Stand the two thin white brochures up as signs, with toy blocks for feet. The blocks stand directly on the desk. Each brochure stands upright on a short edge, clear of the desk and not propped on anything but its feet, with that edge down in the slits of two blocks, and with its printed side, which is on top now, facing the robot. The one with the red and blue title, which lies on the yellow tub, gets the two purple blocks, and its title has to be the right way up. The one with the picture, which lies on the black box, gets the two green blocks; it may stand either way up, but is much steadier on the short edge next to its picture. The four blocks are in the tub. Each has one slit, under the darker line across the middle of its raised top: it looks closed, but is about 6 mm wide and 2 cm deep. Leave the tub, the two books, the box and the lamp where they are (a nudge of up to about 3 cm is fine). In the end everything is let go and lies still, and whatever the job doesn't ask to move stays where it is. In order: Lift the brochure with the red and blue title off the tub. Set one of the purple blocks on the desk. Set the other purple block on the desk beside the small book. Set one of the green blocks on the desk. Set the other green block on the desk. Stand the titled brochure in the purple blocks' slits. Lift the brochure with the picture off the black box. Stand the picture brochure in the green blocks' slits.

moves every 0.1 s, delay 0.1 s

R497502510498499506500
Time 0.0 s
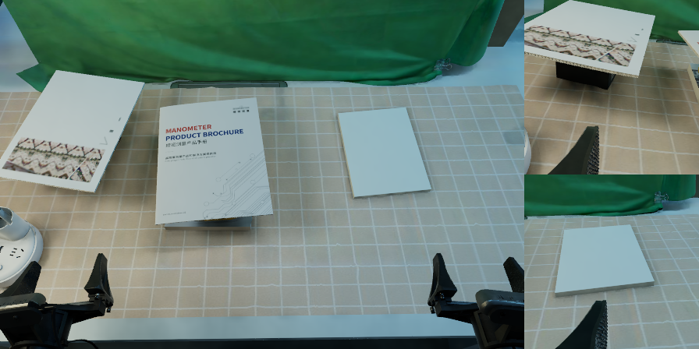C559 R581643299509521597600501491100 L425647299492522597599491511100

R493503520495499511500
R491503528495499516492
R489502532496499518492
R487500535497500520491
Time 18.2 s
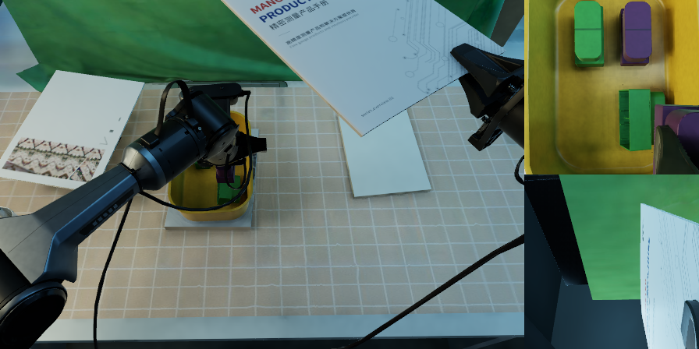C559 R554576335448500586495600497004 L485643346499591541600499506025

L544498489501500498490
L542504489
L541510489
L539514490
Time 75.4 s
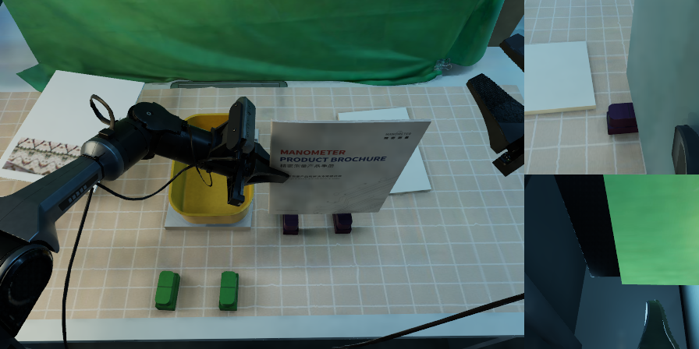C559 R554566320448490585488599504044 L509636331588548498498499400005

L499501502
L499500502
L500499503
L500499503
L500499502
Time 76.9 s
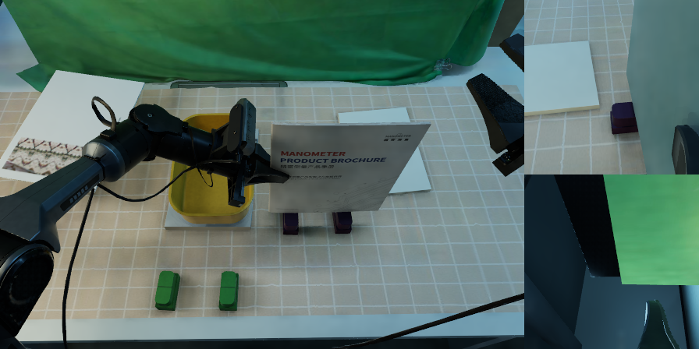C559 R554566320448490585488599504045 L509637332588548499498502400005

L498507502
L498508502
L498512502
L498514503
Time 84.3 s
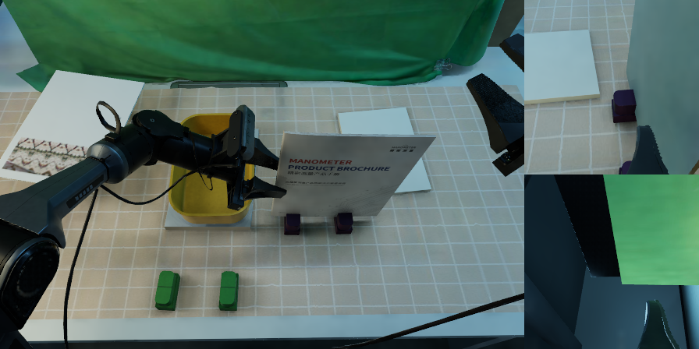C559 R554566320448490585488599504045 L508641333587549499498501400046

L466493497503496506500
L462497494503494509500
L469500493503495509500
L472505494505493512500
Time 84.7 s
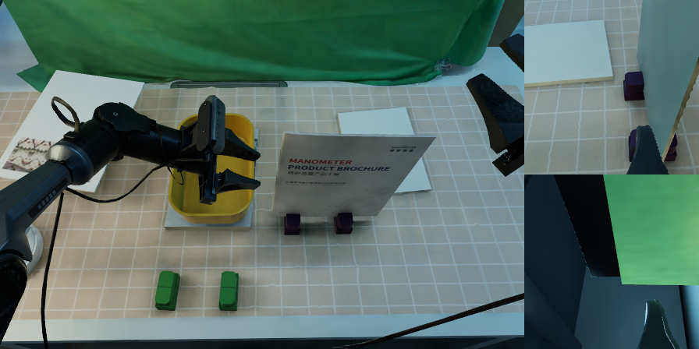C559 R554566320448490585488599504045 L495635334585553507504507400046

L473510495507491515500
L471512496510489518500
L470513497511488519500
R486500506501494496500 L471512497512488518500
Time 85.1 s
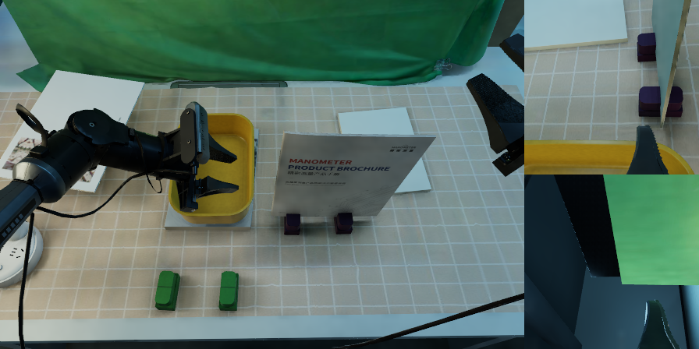C559 R554566320448490585488599504045 L486636332575563520511518402046

R472500512503489492500 L472512496511489517500
R473499513503489492500 L478510498509492513500
R471499514504490491500 L478509498509493512500
R466498515505489490500 L476509497509492512500
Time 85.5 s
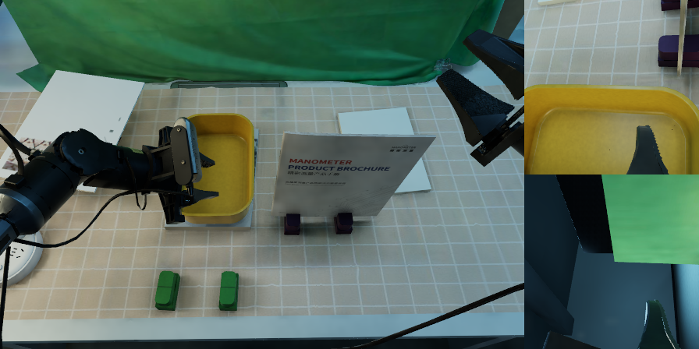C559 R546566322438492578493600504045 L478638331561572534516531406046

R467498514506489491500 L476509497509493512500
R466499515506489490500 L474509498509492512500
R464500516506489490500 L472509499510492512500
R464500516506489491500 L472508499510493512500
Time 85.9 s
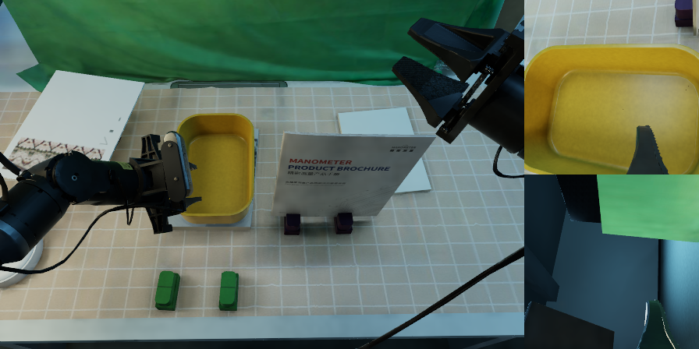C559 R535567328427496569502600507045 L470639329549575546519542411046

R462499514507489491500 L471509500511493512500
R461500515507489491500 L471509500511493511500
R461501515507489491500 L471510501512493511500
R460502515507489491500 L471510502513494510495
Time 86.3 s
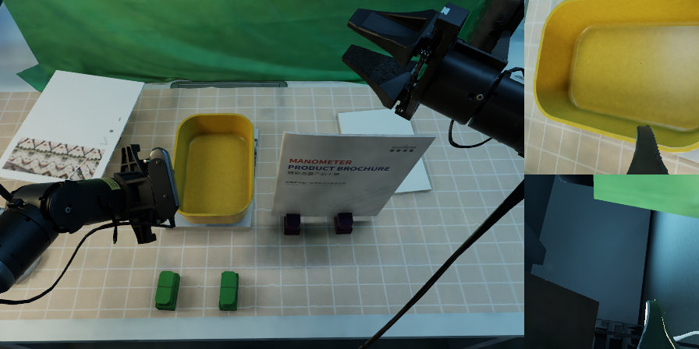C559 R522568333418500558509599514045 L461642329535574557520554418046

R459503514507489491500 L470511503514494510495
R458503513508489491500 L470512503514494509500
R458504513508489491500 L470514504515494509500
R458505512508488491500 L472515504515495508500
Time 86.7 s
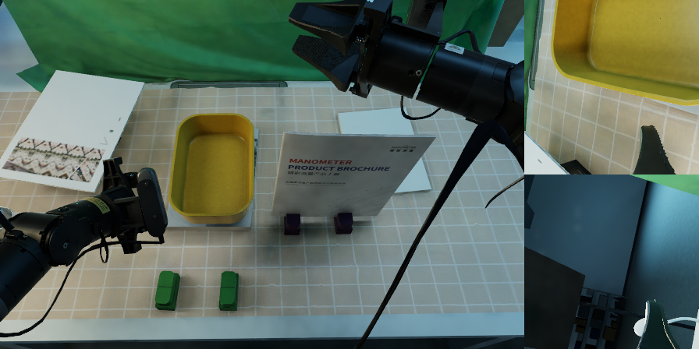C559 R508570338412504547516596521045 L451646328524569568518566427042

R458505511508488491500 L473515503515496507500
R457506509508487492500 L473514503515496507500
R457507507508487492500 L472513503515496507500
R458508507508487492500 L473512502515496508500
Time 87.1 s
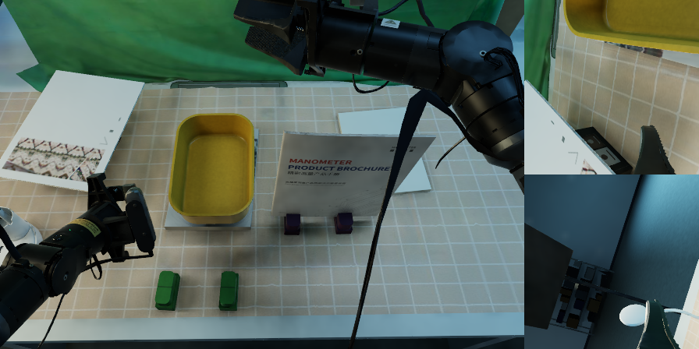C559 R494572343407509536521593531045 L442652329514560578517576438042

R472506504506491494500 L468512501515496510500
R487503500503495497500 L463513500516495511500
R497500498 L473510499511496508500
R499497498 L473507500511498508500
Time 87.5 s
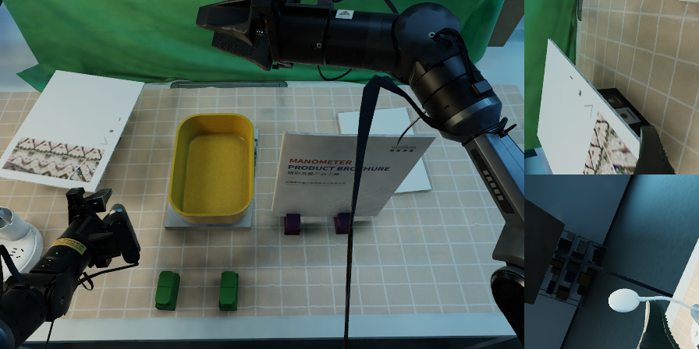C559 R485575345405513528523590537045 L430656329503548588513587452042

R499497498 L468506500512498509500
R500497498 L477506500509500507500
R500498498 L482504502509502506500
L482505504508503504500
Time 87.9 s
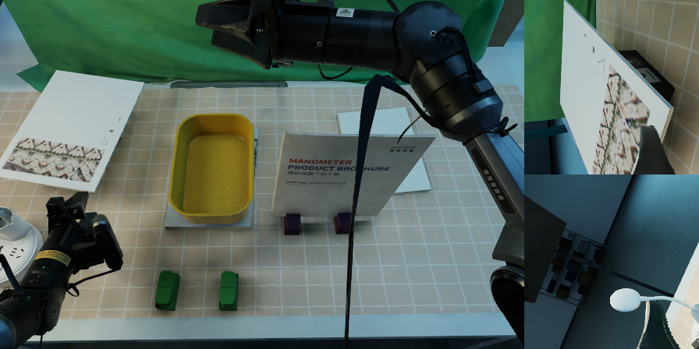C559 R485574345405512528522590538045 L419657329495539592507592462042

L482505503507503504500
L488504503506505503495
L491505502505505502495
L493505503505505501500
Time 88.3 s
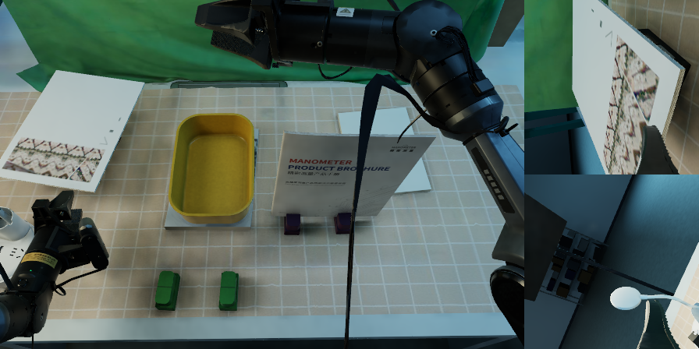C559 R485574344405512527522590538045 L412659331493532594502595468038

L496502503505505501500
L497500504504505501500
L497499504504504501500
L498500504504504501500
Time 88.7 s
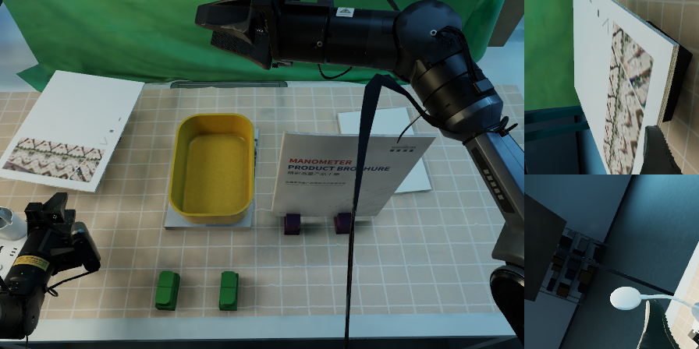C559 R485574344405512527522590538045 L408660332495529595500596471037

L498500504504504501500
L499499504504504500500
L502499503503503500500
L504498502502503500500
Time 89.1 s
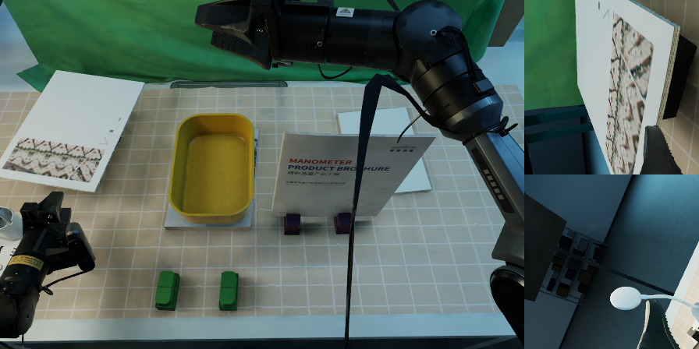C559 R485574344405512527522590538045 L406661333496527596499596473037

L505498501502503500500
L505498501502502499500
L505499501502502499500
L505499501502502499500
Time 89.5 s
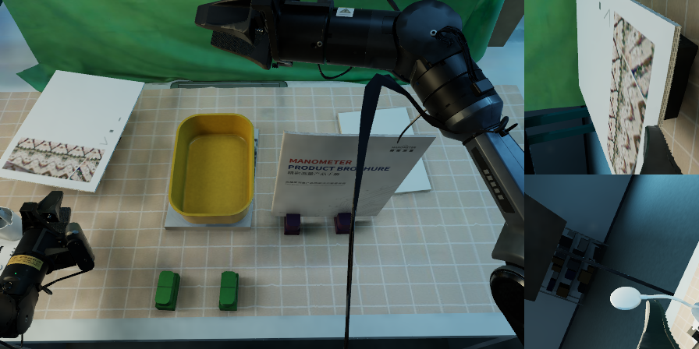C559 R485574344405512527522590538045 L406661333496527596498596473037

L504499500
L503500500
L503501499
L502501499
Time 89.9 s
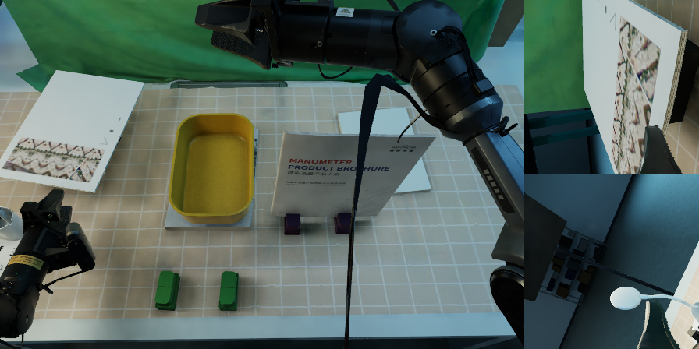C559 R485574344405512527522590538045 L406660333498525597499597475037

hold
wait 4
L499501513501501500494
L498501528502501500494
L498499540504500501492
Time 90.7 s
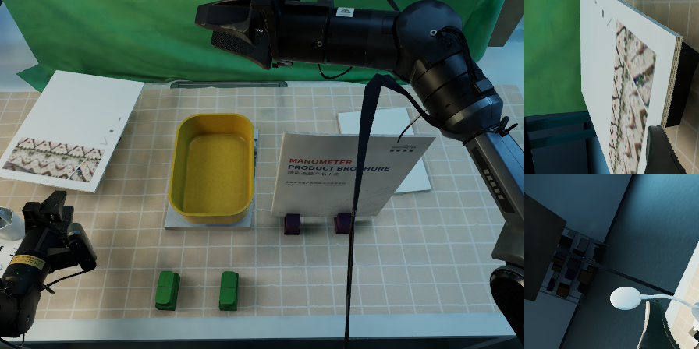C559 R485574344405512527522590538045 L407661334499525597499597475033

L497497543505499501495
L497498531504499501500
L497497518502499500489
L497497509501499500489
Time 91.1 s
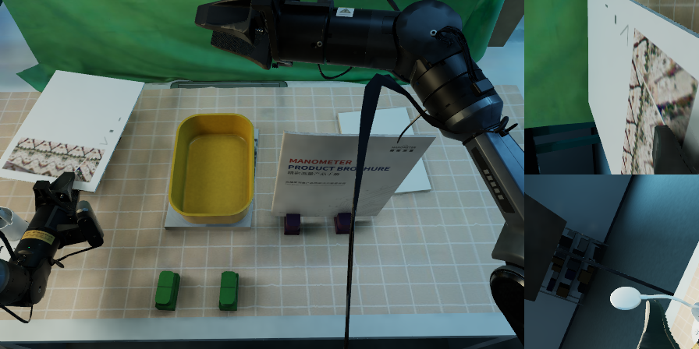C559 R485574344405512527522590538045 L407662345500522597499597478024

L498497506501499500495
L498499504
L498499504
L498499503
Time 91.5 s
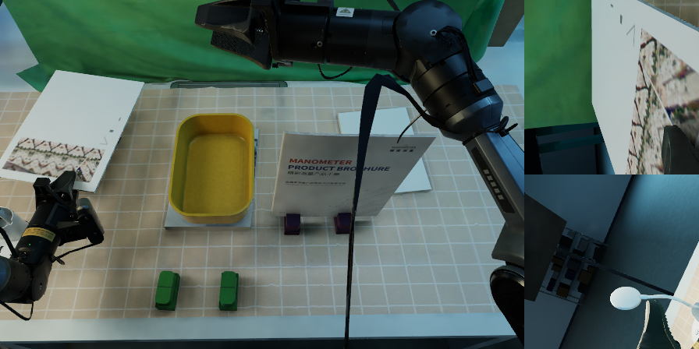C559 R485574344405512527522590538045 L407661346499521598498598479017

L498497503501499500494
L498494502502499500494
L499487501504500500494
L499481500505500500500
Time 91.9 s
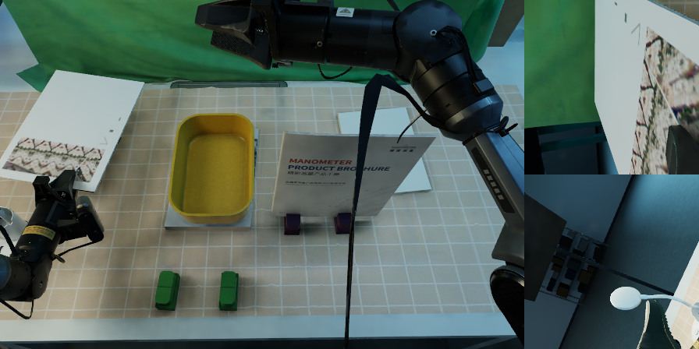C559 R485574344405512527522590538045 L407661347499520598498598480012

L499475500506500500490
L500474499506500501492
L500479499505500501494
L500485498504500500500
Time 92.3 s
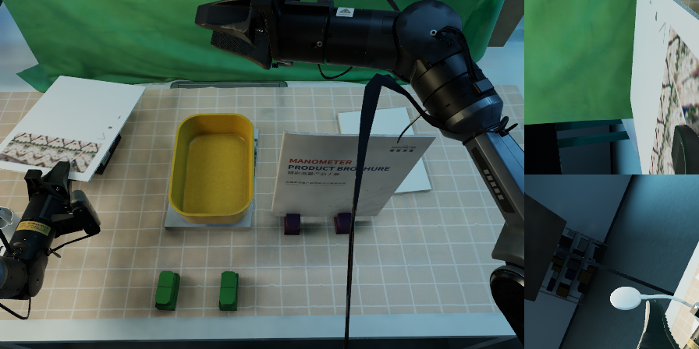C559 R485574344405512527522590538045 L407654348499514599499599486006

L500486498504500500500
L500486499504500501500
L500487499504500501496
L500487499505501501496
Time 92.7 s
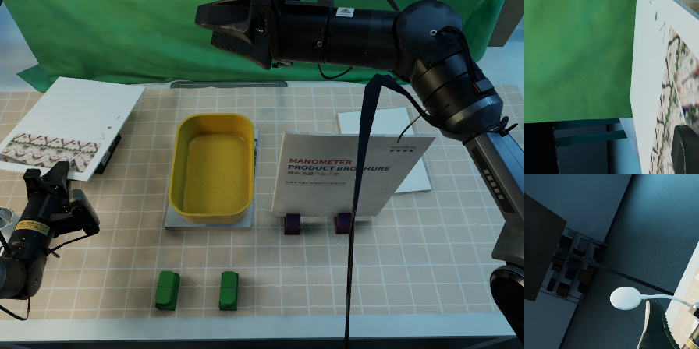C559 R485574344405512527522590538045 L407653347498515599499599485006

L500487499505501501496
L500487499505501501496
L501488500505500501496
L501490500504500501496
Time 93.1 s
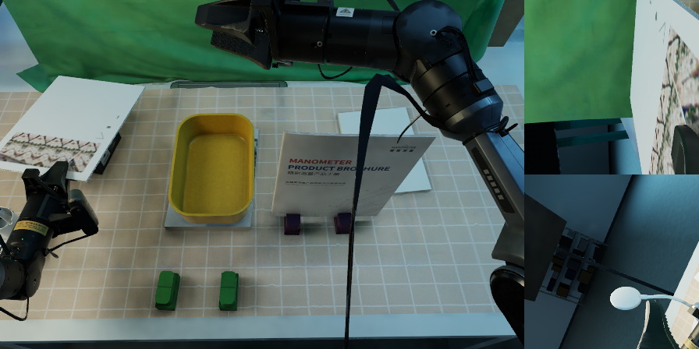C559 R485574344405512527522590538045 L407652347499514599499599486006

L500494500
L499497500
hold
hold
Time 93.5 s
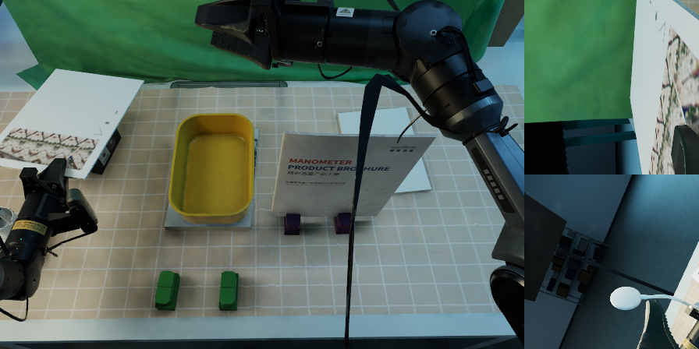C559 R485574344405512527522590538045 L407650347499511599498599489006

hold
hold
hold
hold
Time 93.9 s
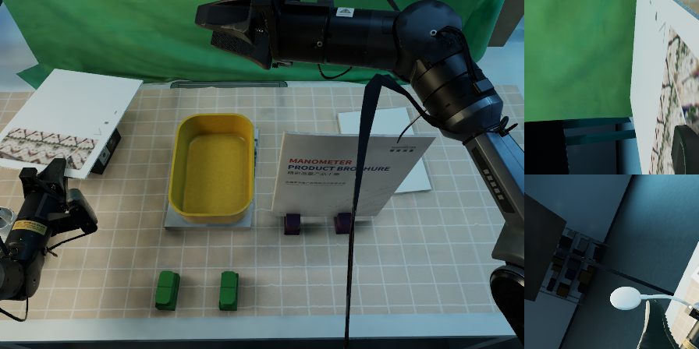C559 R485574344405512527522590538045 L407650347499511599498599489006

hold
L517484497504501499496
L533468494508501499496
L545461485510503498496
L547462477510505497496
L543463472510506495496
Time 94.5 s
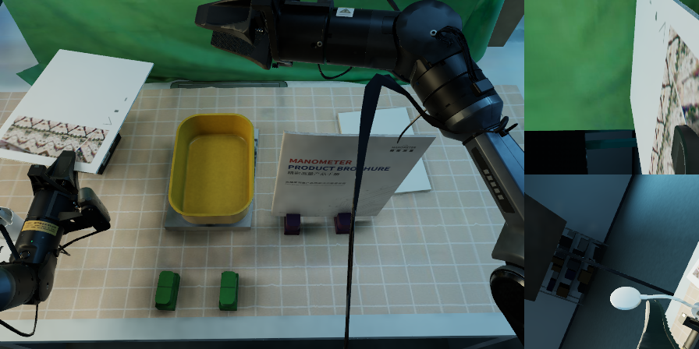C559 R485574344405512527522590538045 L415641345500502600498600498006

L541462470511508495496
L537455476513509494496
L534450482514509493496
L532445489514510493496
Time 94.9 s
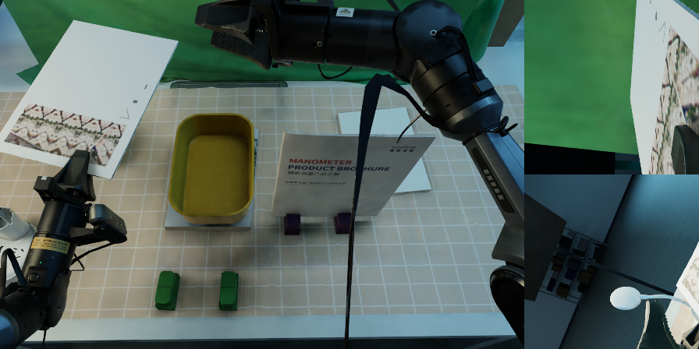C559 R485574344405512527522590538045 L431624335510485598504599515006

L530441493514510493496
L530437496515510493496
L531436496515511493496
L533437494515511494496
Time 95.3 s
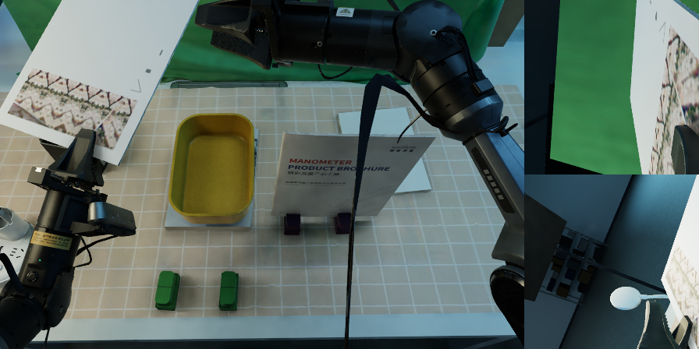C559 R485574344405512527522590538045 L441606332519467592513594531006

L535439492515511495496
L524459494509508497496
L512478498504504499496
L505492501
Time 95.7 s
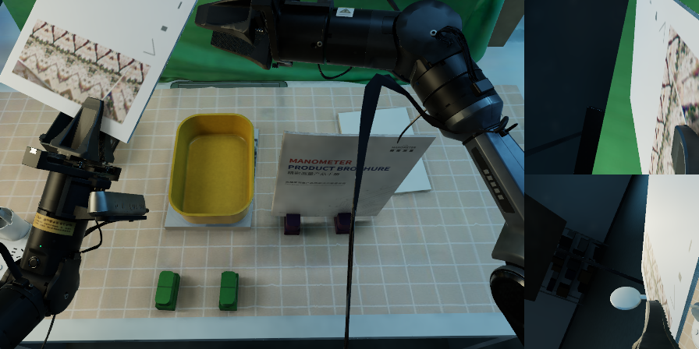C559 R485574344405512527522590538045 L450589329526452584522588543006

L504497503
L504497502
L503496502
L503497502
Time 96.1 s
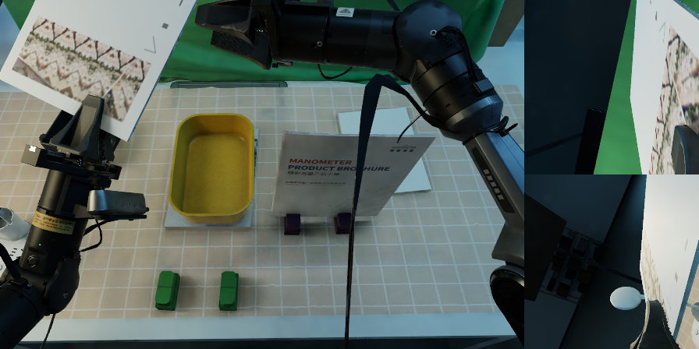C559 R485574344405512527522590538045 L451589329526453584522588543006

L502498501
hold
hold
hold
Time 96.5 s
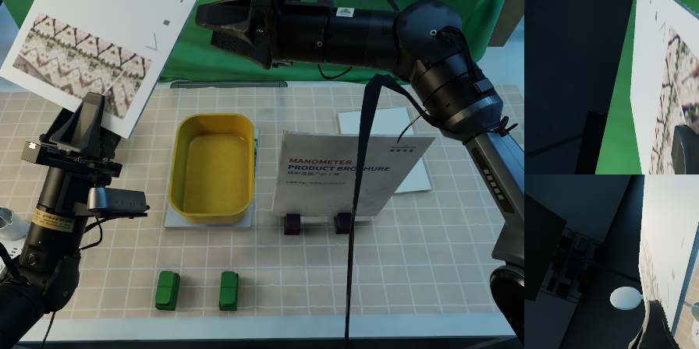C559 R485574344405512527522590538045 L451588330527453584522588543006

hold
hold
R489501504500500500490
R480501507500500500490
R476502509500500500494
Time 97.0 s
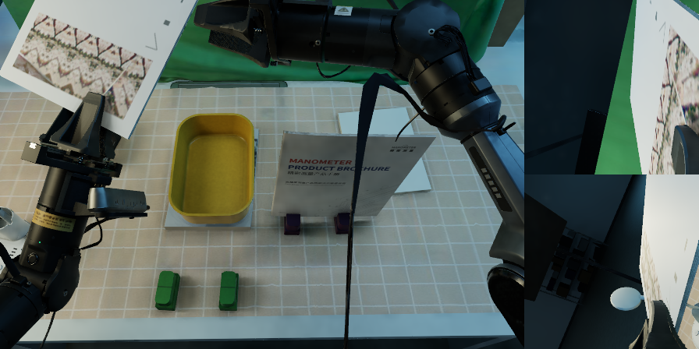C559 R483574345404512527522589539038 L451588330527453584522588542006

R483502508
R486501507500501500489
R487500506500501501489
R487500505500501501495
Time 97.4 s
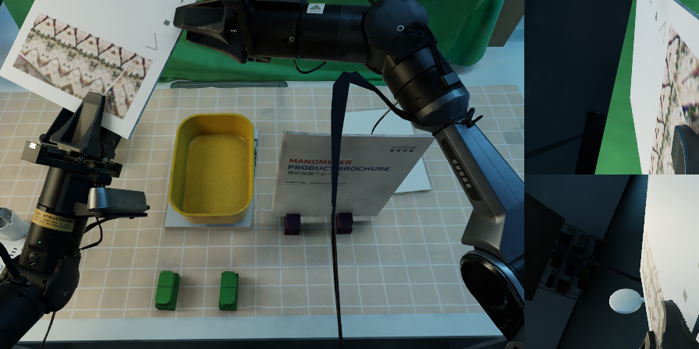C559 R477575347404513525522589539027 L451588330527453584522588542006

R489501505
R490501505
R491500505
R491499504
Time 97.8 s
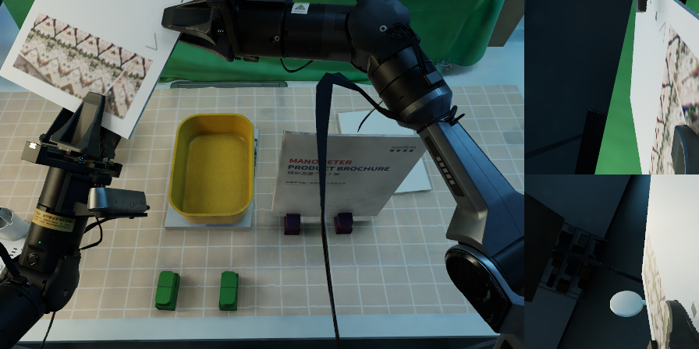C559 R473575347404513525522589539024 L451588330527453584522588542006

R491499504
R493499504500502501492
R496500503500502501492
R499499503500502501495
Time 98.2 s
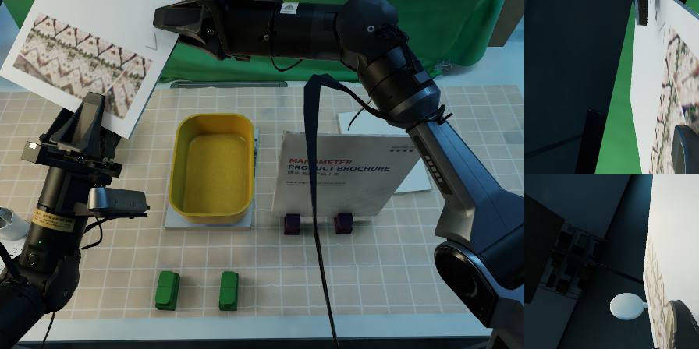C559 R471575348404513525522589539019 L451588330527453584522588542006

R499499503
R499500502
R499500502
R500500502500501500484
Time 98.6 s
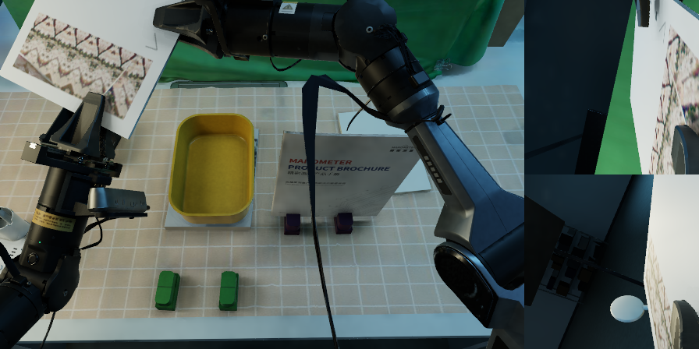C559 R471575348404512526522589539016 L451588330527453584522588542006

R500501501500500500484
hold
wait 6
R500499500 L500502501500500500530
R500499499 L500502501500500500530
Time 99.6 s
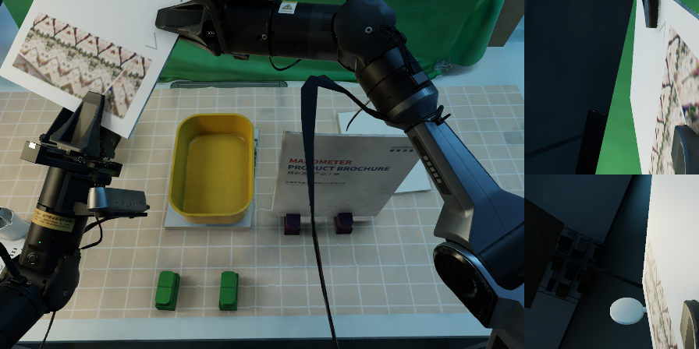C559 R471575349404512527522589539005 L451587330527452584523587543010

R500498499 L496510489499500500521
R502493497 L491520477
R502490497 L491520477
R503490497 L481519478498497499500
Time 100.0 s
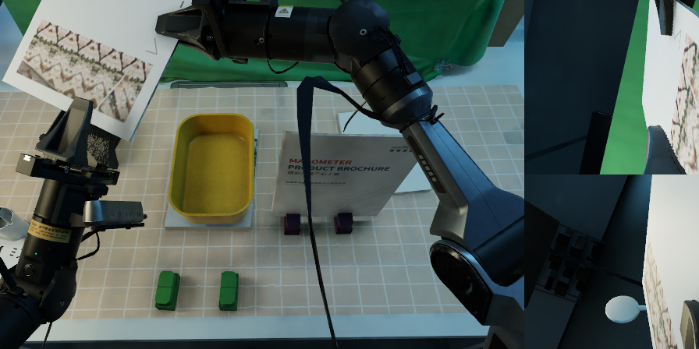C559 R470578349404514526523590537005 L451588325527451583523587544035

R503490496 L471517480498493498500
R503490497 L472516482498493498500
R502491497 L468512483499491497500
R502491497 L464511484498488496500
